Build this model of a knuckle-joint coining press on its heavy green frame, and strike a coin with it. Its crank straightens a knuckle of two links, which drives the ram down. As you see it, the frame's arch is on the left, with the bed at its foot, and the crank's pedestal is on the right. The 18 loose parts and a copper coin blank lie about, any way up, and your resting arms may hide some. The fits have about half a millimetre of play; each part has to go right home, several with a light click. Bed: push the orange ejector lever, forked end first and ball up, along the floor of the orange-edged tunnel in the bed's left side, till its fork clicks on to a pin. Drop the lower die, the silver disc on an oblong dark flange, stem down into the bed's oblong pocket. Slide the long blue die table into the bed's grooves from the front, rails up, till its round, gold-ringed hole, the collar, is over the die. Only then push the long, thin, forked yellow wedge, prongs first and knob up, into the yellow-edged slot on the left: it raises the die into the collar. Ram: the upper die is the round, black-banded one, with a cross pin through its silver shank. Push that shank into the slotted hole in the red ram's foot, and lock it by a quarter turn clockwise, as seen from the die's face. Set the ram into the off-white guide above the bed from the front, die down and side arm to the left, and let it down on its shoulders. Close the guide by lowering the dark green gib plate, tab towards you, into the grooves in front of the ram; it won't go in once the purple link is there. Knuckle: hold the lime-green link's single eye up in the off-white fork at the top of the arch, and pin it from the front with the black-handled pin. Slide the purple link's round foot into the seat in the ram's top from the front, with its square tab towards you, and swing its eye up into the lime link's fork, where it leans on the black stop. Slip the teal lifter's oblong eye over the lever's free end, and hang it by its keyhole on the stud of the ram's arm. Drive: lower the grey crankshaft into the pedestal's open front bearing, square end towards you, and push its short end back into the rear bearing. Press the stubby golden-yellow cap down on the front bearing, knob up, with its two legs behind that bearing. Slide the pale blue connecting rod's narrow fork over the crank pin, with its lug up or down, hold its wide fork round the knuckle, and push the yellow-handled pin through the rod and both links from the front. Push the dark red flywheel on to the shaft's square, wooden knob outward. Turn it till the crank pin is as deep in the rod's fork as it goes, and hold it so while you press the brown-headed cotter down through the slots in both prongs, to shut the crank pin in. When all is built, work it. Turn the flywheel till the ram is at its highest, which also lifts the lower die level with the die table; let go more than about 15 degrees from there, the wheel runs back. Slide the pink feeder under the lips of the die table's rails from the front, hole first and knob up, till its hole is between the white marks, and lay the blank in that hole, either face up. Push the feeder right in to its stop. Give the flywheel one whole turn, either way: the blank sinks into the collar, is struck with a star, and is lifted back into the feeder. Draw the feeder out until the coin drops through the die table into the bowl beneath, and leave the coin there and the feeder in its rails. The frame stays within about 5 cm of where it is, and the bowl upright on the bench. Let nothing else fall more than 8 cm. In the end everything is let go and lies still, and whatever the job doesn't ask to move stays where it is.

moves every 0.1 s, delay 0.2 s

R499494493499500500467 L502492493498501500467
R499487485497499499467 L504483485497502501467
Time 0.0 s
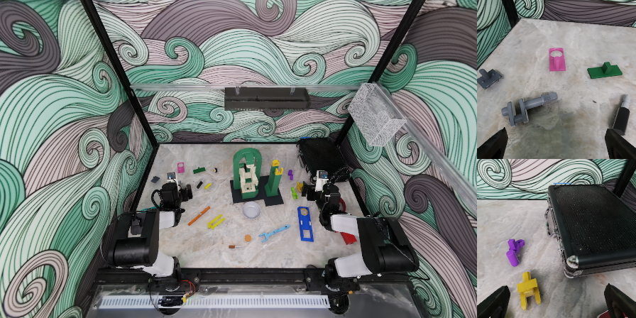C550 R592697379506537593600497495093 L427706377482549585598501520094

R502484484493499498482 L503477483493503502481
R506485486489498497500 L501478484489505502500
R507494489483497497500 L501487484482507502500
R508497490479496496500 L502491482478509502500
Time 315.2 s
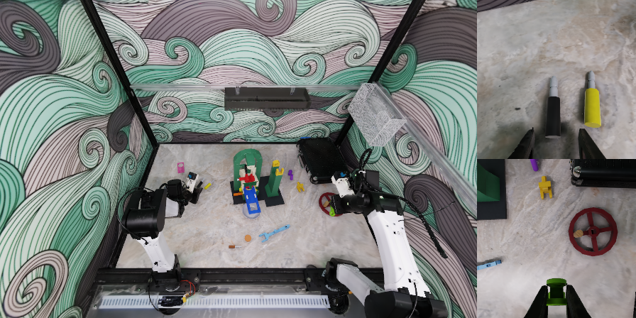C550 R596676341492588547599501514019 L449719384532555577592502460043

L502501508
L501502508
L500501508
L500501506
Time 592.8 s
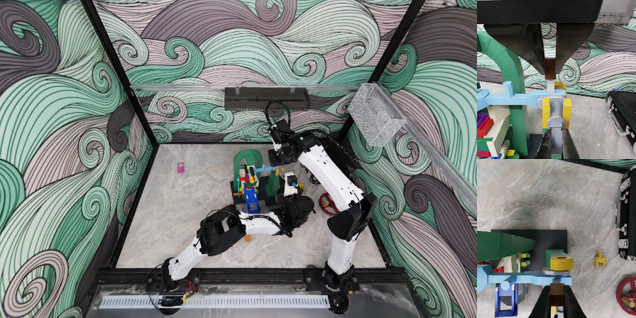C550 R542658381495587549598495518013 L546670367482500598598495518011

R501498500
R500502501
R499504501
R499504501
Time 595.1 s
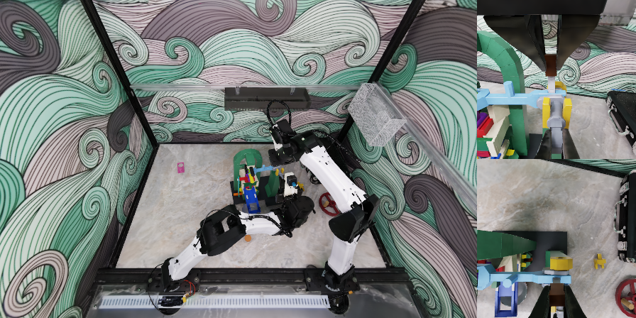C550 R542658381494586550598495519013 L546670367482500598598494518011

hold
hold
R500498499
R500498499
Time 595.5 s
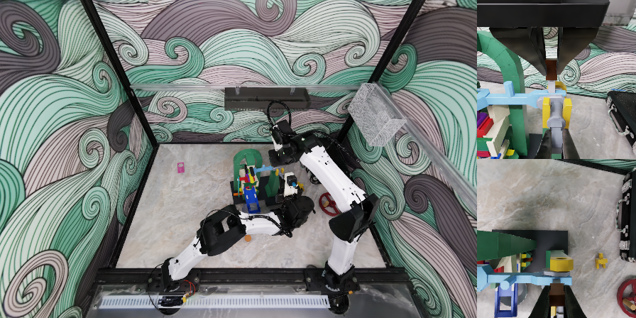C550 R542659381494587549598496519013 L546670367482500598598494518011

R500498499
R500497499
R500497499
R500497499
R500499500501500500508
R500502500
R500504500
R500507500
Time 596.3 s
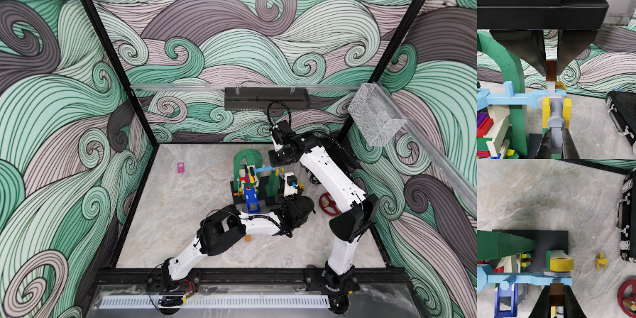C550 R542659381494586550598496519014 L546670367482500598598494518011

R500509501
R500510501
R500508501
R500507501
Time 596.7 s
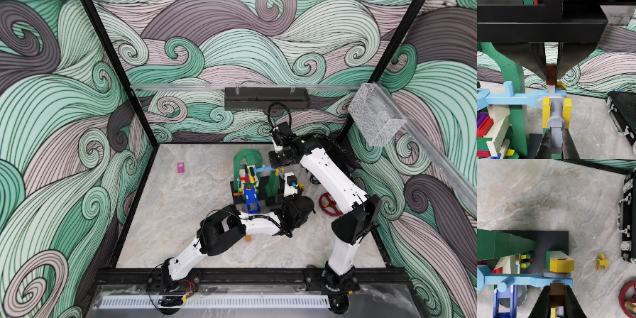C550 R542661381494586550598496519014 L546670367482500598598494518011

R500506501
R501508501
R501509500
R501508500498500499500
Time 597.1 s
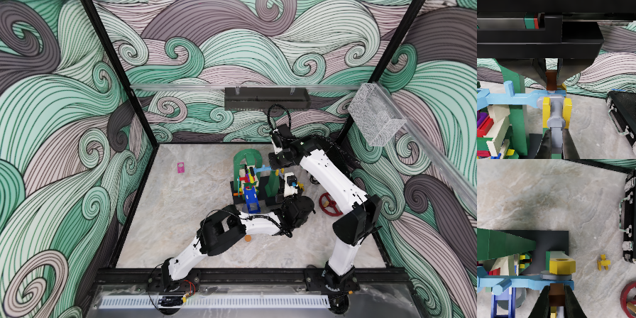C550 R542663381493586551598496519014 L546670367482500598598494518011

R501507499
R501509498497500498500
R501509498497500498500
R501509498497500498500
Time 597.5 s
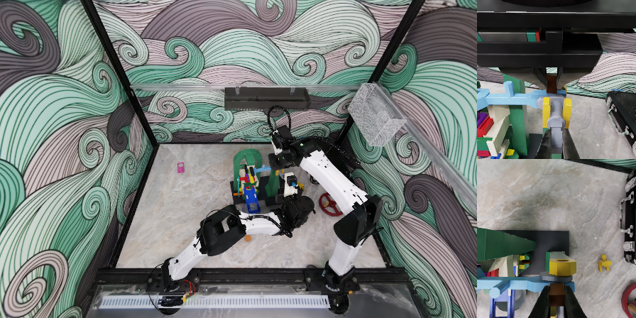C550 R542663381493586551598496520014 L546670367482500598598494518011

R501509498497500498500
R501509498497500498500
R501508498497500498500
R501508498497500498500
R501508498497500498500
R501508498497500498500
R501508498497500498500
R501508498497500499500
R501507498497500499500
R501507498497500499500
R501507498497500499500
R501507498497500499500
R501507498497500499500
R501507498497500499500
R501507498497500499500
R501506498
R501506498
R501506498
R501506499
R501506499
R501506499
R500504500499500499500
R500503500500500500500
R500503500
R500503500
R500503500499500500520
R500503500499500500520
R500499501501500501512
R498496500
R498497500
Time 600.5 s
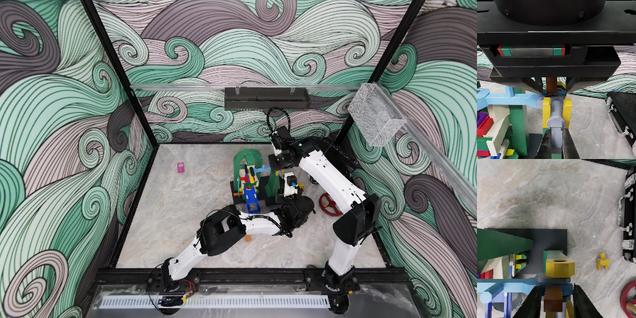C550 R543665381495587550598495519032 L546670367482500598598494518011

R499496499
R499497499
R499497498
R500497498
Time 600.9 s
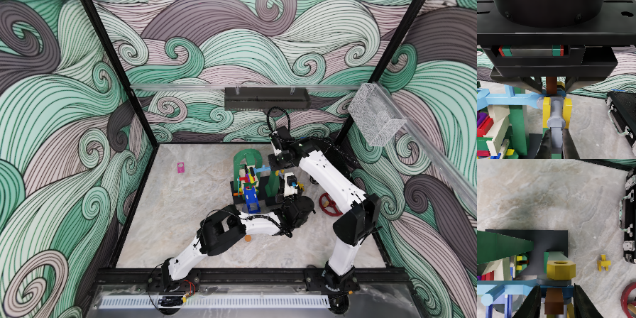C550 R543665382494586550598495519032 L546670367482500598598494518011

R500497498
R500497498
R501497498
R501497498
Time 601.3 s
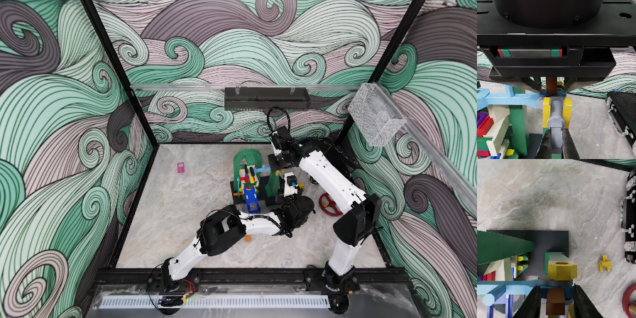C550 R543665381493586550598496519032 L546670367482500598598494518011

R501497499
R501497499
R501497499
R501497500
R500497500
R500497500
R500497501
R500497501
R500497501
R499497501 L500500500500500500520
R499497501 L500500500500500500520
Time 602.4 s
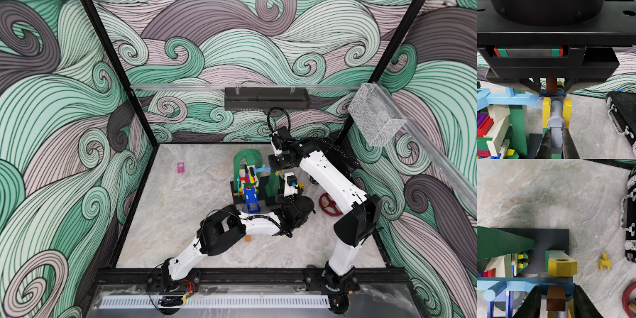C550 R543665381493587550598496520032 L546670367482500598598494518011

R499497503 L500499501501500499513
R498495506503500501500 L498492503502499496500
R497495506503500501500 L497489504502499495500
R497495506503500501500 L497489504502499494500
